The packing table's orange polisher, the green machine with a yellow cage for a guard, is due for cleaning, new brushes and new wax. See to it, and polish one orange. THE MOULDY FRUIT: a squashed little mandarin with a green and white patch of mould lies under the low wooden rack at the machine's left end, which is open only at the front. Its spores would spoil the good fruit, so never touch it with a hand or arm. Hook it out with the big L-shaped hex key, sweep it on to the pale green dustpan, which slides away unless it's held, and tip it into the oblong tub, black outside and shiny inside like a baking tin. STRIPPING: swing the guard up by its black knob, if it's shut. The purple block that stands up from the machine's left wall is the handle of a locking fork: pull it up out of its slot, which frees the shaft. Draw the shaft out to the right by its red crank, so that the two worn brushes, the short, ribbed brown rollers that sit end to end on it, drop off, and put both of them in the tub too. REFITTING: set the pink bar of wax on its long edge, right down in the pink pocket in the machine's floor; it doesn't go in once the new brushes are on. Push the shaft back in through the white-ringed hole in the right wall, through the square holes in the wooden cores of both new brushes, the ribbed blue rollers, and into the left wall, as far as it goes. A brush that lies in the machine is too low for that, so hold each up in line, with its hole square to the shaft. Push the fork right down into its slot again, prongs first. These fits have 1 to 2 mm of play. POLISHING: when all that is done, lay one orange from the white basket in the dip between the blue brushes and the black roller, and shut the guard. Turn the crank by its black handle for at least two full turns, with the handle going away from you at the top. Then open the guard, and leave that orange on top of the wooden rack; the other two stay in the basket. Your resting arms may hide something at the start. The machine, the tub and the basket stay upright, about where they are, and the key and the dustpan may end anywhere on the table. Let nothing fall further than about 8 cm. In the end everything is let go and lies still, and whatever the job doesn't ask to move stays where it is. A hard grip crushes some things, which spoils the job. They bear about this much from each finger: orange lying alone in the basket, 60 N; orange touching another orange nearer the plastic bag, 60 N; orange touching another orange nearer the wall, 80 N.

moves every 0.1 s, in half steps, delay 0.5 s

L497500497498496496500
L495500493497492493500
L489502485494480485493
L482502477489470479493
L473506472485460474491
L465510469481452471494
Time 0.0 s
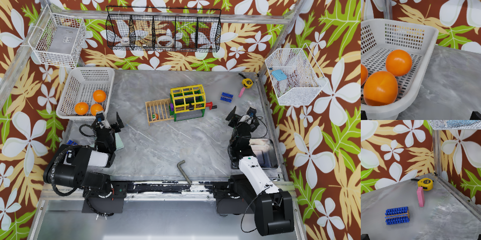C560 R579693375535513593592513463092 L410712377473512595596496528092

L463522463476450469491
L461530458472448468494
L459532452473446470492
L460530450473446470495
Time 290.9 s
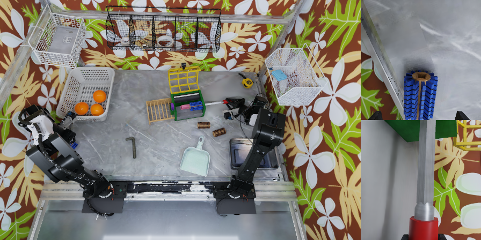C560 R568727413434529570490405530024 L364721348493598516592513462064

L508502492
L508502492
L507502495
L507502495
L506502498
L504502498
L504502498
L501512497
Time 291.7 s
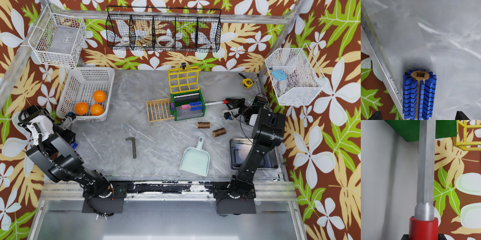C560 R568727413434529570490405530024 L364721348493599515592512462064

L498522496
L491546495500504500500
L488562496500506500500
L487556501501508502500
L487548505503506503500
L489540509506504504500
L490538508
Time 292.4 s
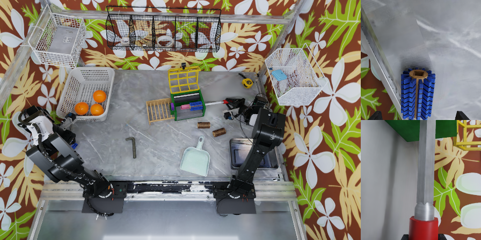C560 R568727413435529570490405530024 L364723347494599515592512462064

L494538507
L495532509
L497528508
L498528505
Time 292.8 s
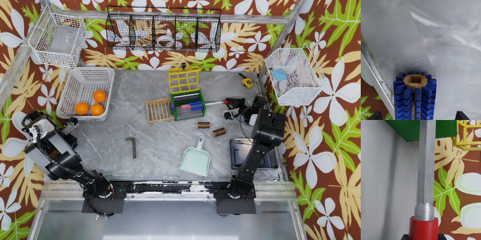C560 R568727413435529570490405530024 L363731346494599514591511459064

L500526504
L500526504
L500526504
L502520504
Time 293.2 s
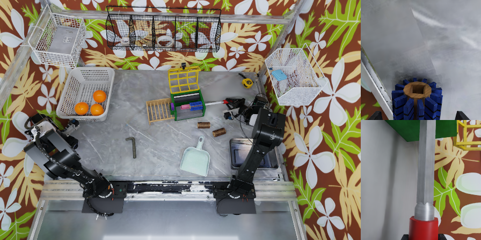C560 R568727413435529570490405530024 L362735346493599515590512459064

L503516501
L503512501
L503512501
L504512500
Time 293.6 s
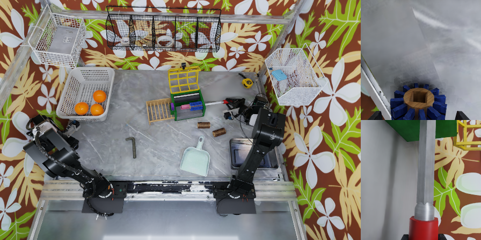C560 R568727413435529570490405530024 L362737346493599515590513459064

L504512500
L504512500
L506512500
L506512500
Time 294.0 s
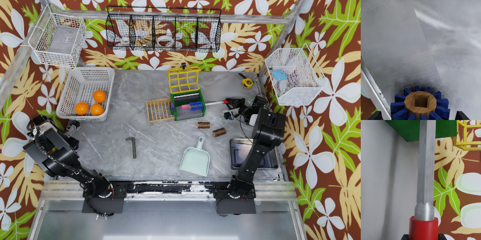C560 R568727413435529570490405530024 L361738346493599515590513459064

L506512500
L506512500
L505512502
L504508500
L501506502
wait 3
L503504501
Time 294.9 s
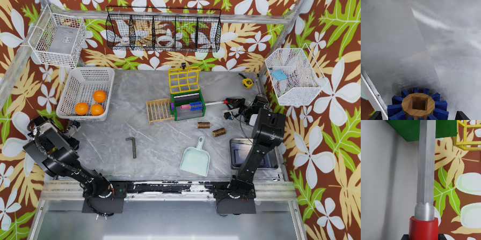C560 R568727413435529570490405530024 L362739346493599515590512459064

hold
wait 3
L502500499499500498460
L502500499499500498460
L502500499499500498460
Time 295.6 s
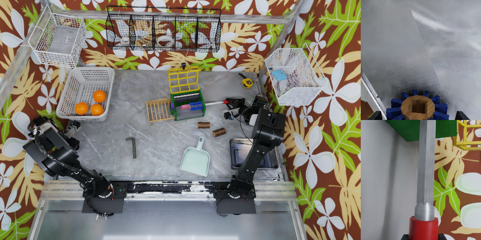C560 R568727413435529570490405530024 L362739346494599516590512459064

L502500499500500500460
L502500499500500500460
hold
L504484498
L504470500
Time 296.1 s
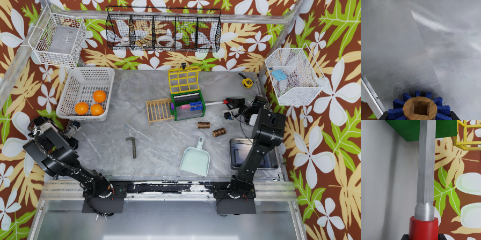C560 R568727413435529570490405530024 L362740346494599516590512459048

L520440502500502500490
L535410507501504502490
L555410518507510506490
L574428526510512509490
L586458520508512508490
L592478514506510504490
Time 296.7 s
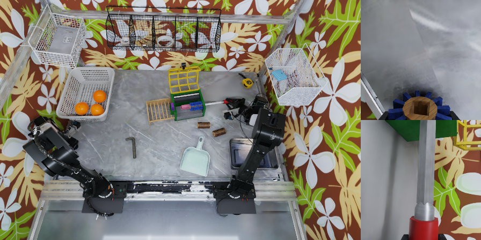C560 R568727413435529570490405530024 L363739345495599514591510459048

L590482513504510505490
L583480518508508508490
L553480513508502508490
L551480513508502510490
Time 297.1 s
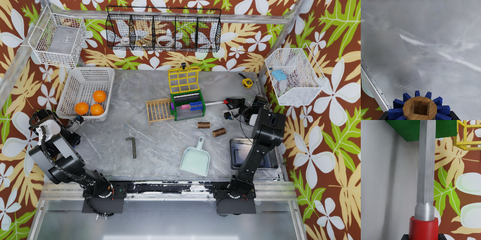C560 R568727413435529570490405530024 L375728350494598520585516451048

L555480518509502511490
L571478525512508512490
L550478521511502511490
L545478520513500510490
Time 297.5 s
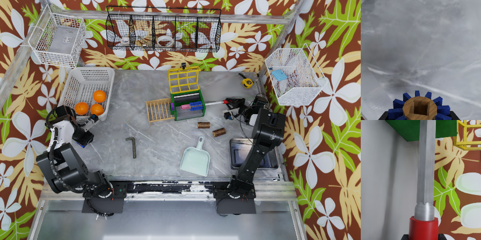C560 R568727413435529570490405530024 L389727352495597523581517443048

L551478524514500512490
L570476527515506511490
L549476525515502509490
L547476524515500509490
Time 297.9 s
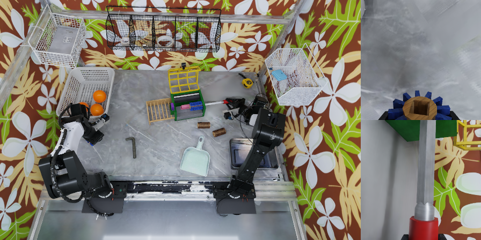C560 R568727413435529570490405530024 L400726355495597525576520438048

L553474528515500511490
L570472534518506512490
L550472531516502508490
L547470539518500508490
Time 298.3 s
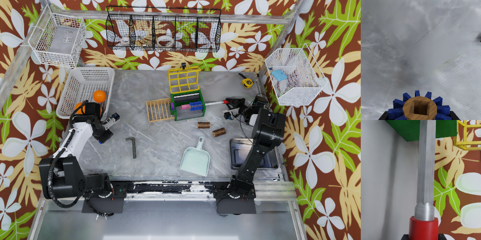C560 R568727413435529570490405530024 L411725357495596527571523433048

L555464544521500509490
L575462549523506508490
L556464542520502507490
L553464543520500507490
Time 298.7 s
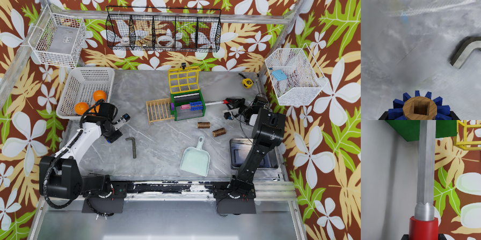C560 R568727413435529570490405530024 L422725357494596529565526428048

L559464543520502507490
L577464546523506508490
L559466538521502504490
L558464541521502504490
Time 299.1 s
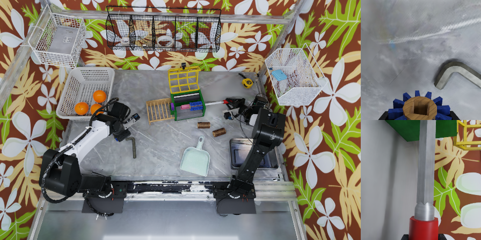C560 R568727413435529570490405530024 L432724360494594533559530425048

L563462543521502504490
L580460547522506506490
L563466537519504505490
L558466536519504505490
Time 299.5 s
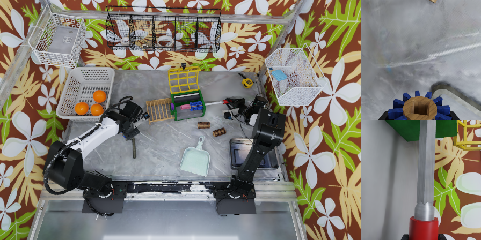C560 R568727413435529570490405530024 L443723363493593536553534423048

L564464539521504504490
L583460544522508506490
L564464534519506503490
L562464535519504503490
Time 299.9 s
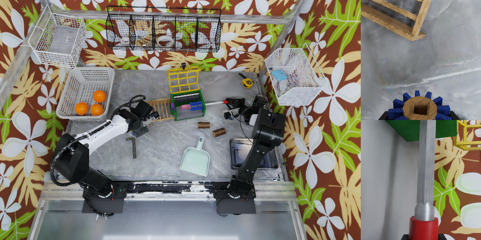C560 R568727413435529570490405530024 L454722366493591540548538421048

L564464534519504505490
L581462540522508506490
L564466530519506505490
L562466530519506503490
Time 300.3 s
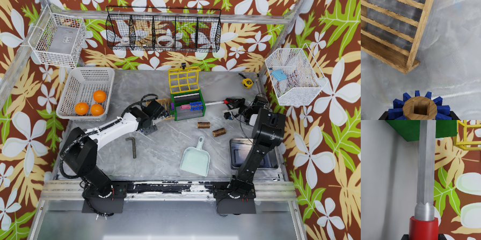C560 R568727413435529570490405530024 L465720370495589544542542420048

L566464533519506505490
L583462539520510507490
L565466527518508506490
L561466527518508506490
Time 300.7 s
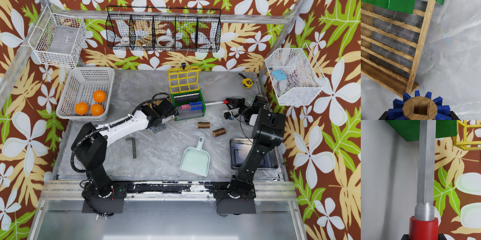C560 R568727413435529570490405530024 L476719373496588548536546419048

L561466527518510508490
L581464534518512508490
L565468525518510506490
L562468524516510506490
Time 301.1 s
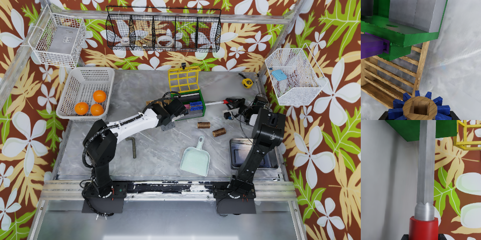C560 R568727413435529570490405530024 L488718376497586552531550419048

L563466526516510508490
L572464533518512508490
L561474542518510508490
L537482547515506509490
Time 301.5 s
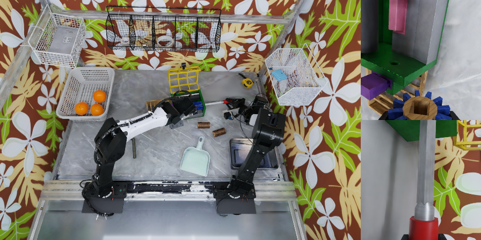C560 R568727413435529570490405530024 L499716380500584555525553419048

L521486552514504507490
L512484540513502505490
L499482539512500504490
L494478544512498502490
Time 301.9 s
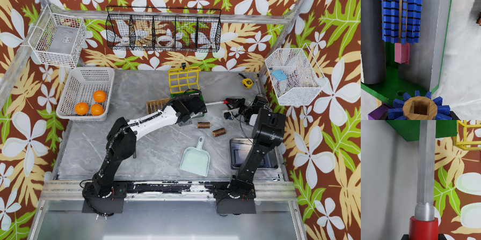C560 R568727413435529570490405530024 L509715383502582558518557420048

L497478545511496500490
L498482542511496500490
L499484535511496500490
L500484526509498501490
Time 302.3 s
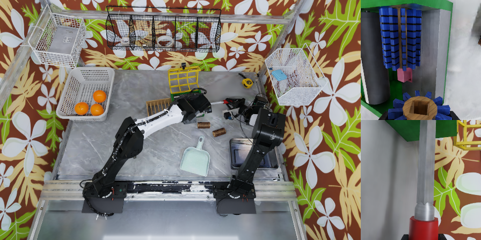C560 R568727413435529570490405530024 L512717387501581558513557419048

L501482528510498498490
L500480532510498498490
L500480532510496498490
L505480528509496496490
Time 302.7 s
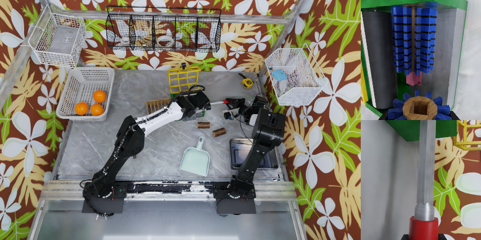C560 R568727413435529570490405530024 L511718391500581559513558420048

L506480519509498496490
L504478514509498496490
L504478514509498496490
L504478514509498496490
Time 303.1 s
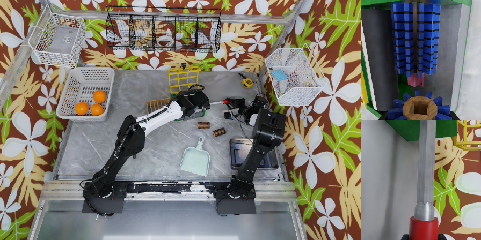C560 R568727413435529570490405530024 L511718393500581559512559420048

L504478514509498496490
L504478514509498496490
L504478514509498496490
L504478514509496496490
L501480513507496497490
L500480511508496499490
L500482511508496499490
L500482511508496499490
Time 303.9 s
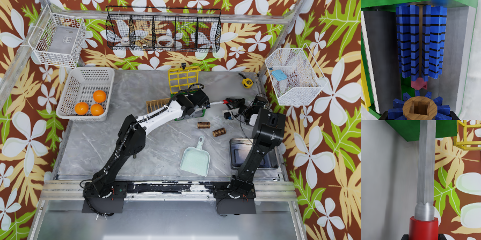C560 R568727413435529570490405530024 L511718394500581559512559420048

L500482511508498499490
L500482511506498500490
L500482511506496500490
L499482509506496500490
L499484509506496500490
L497488508506496500490
L497488508504496500490
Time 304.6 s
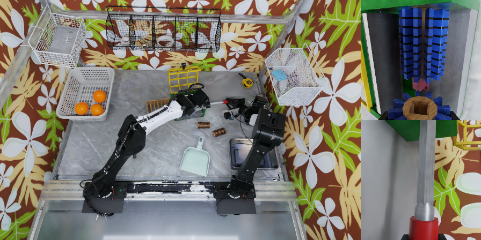C560 R568727413435529570490405530024 L512718395501580560512559420048

L497488508504496500490
L497488508504496500490
L497488508506496500490
L497488508506496500490
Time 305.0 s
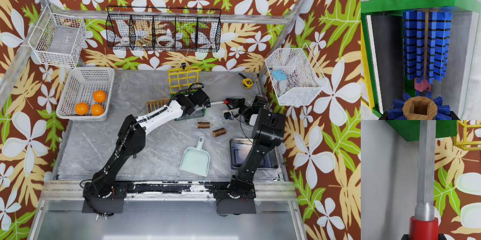C560 R568727413435529570490405530024 L512717395501580560513560421048

L497488508
L499490507
L499490507
L499490507
L499490507
L499490507
L499490507
L500490504
L500492504
L501492502
L501494502
L501494502
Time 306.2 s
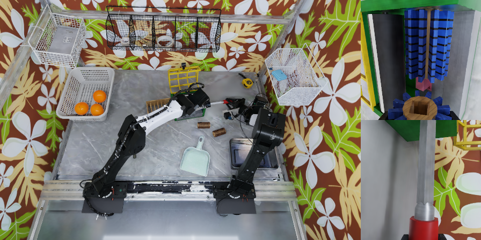C560 R568727413435529570490405530024 L511717395500579561513561421048

L501494502
L501494502
L501494502
L501494502
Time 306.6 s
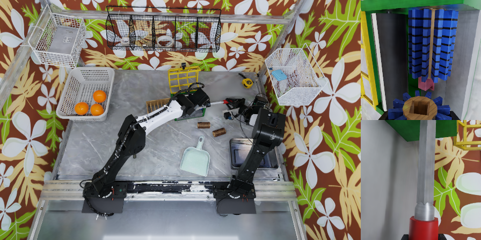C560 R568727413435529570490405530024 L511716396500578562513562422048

L499504507
R498500501500498500500 L496516512504498498490
L492530518
R498500501498496501500 L491542519504498500490
L492536516
L497530514
L502526510
L503526507503500501490
L500530506
L497532503
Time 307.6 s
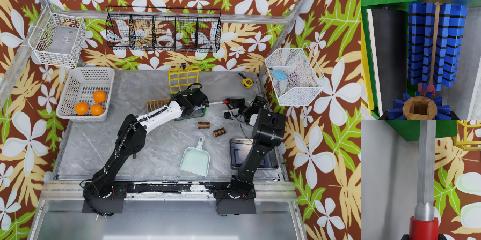C560 R568727413435529570491405531024 L510721398499577563515563424048

L496538502
L496540502498502505490
L496536502498502505490
L496530500498502505490
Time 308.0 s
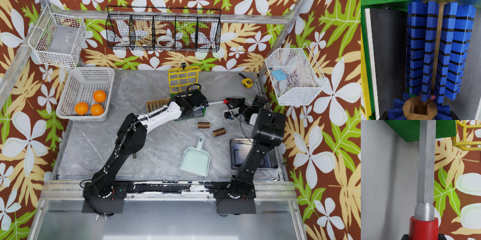C560 R568727413434529569490405531024 L510722400500576565517564425048

L496524500
L495522498
L495522498498500505490
L495524498496500506490
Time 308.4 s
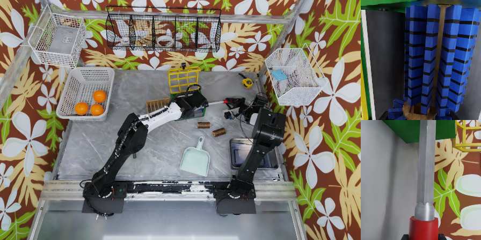C560 R568727413433529569490405530024 L511725401500576566517565425048

L495522498496500506490
L497522497496502506490
L497516497
L497514497
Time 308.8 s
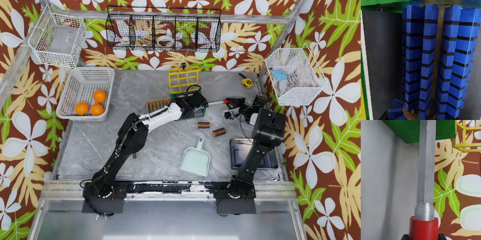C560 R568727413433529569490405530024 L511725401500575566517565426048

L497514497
L497514497
L497512497
L497514497
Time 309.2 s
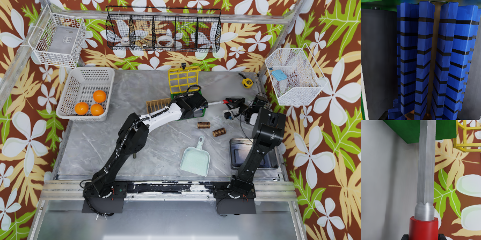C560 R568727413433529568490405531024 L510726401500576565516565425048

L497512497
L497512497
L497512497
L497512497
L497512497
L497512497
L497510497
L497508497
L497506497
L497508497
L497508497
L497508497
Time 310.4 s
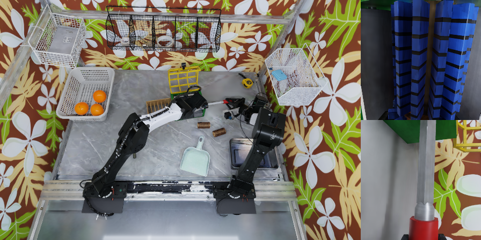C560 R568727413433529568490405531024 L510727401500576565515564425048

L497508497
L497506497
L497506497
L497506497
L497506497
L497506497
L497506497
L497506499
L499504498
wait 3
L501504497
R493498499 L501504497
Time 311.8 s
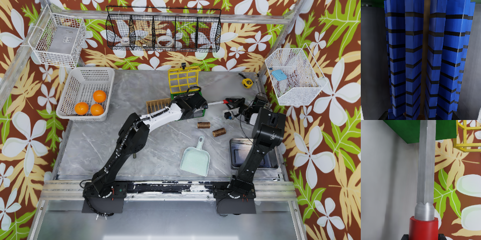C560 R568727413433529569490405531024 L510727401499576565514564425048

R483498496 L501504497
R474500496
R470502491
R463502489
R466496490
R475494493
R475492493
R475492491
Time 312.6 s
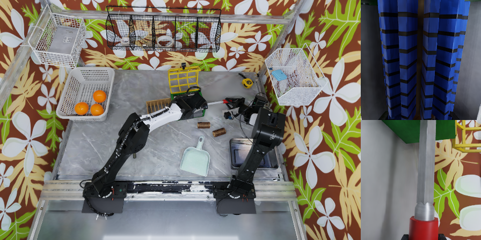C560 R566727413433529569490405530024 L510728400499576565514564424048

R472492490
R477492492
R477492492
R476492490
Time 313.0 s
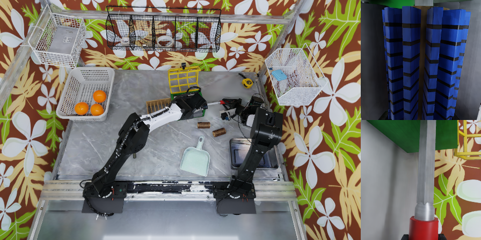C560 R563728412433528568491405530024 L509728400498576565514564425048

R476492490
R480492493
R487494495
R489494494
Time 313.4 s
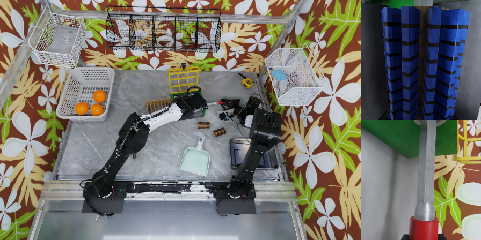C560 R560728412433528569491405530024 L509728400498576565514564425048

R489494494
R489494494
R489494494
R489494494
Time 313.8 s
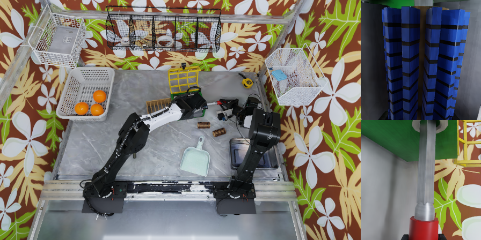C560 R559728411433528569491405530024 L509728400498576565514564425048

R491494495
R497494497
R502494499
R503494501
R503496501
R503496501
